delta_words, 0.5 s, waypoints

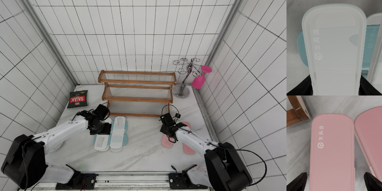R 196 756 328, 23 88 41, 89 -2 -46, 92. L -257 731 312, -1 99 15, 100 1 0, 72. Camera 791, 0 76 65, 100 0 0

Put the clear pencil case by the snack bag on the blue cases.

R left 3 down 25 away 4 tipaway 1 cw 1 open 1 L up 4 away 4 tipaway 1 tipright 1 open 12
